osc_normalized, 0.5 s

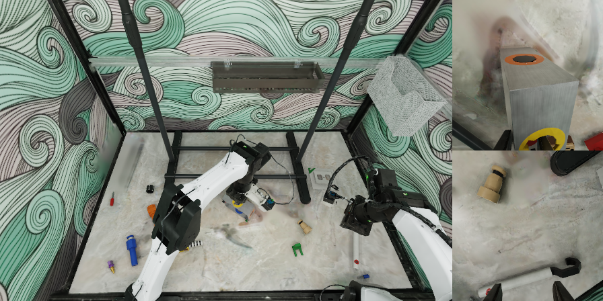R 228 -323 143, 24 7 -97, 82 -55 16, 40. L 317 13 117, -2 1 -100, -81 58 2, 21. Camera -52 74 844, 63 -1 -78, -1 -100 1

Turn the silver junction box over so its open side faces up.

[0.000, 0.000, 0.000, 0.000, 0.000, 0.000, 0.16, -0.054, 0.014, 0.014, -0.008, 0.080, 0.442, 1.00]
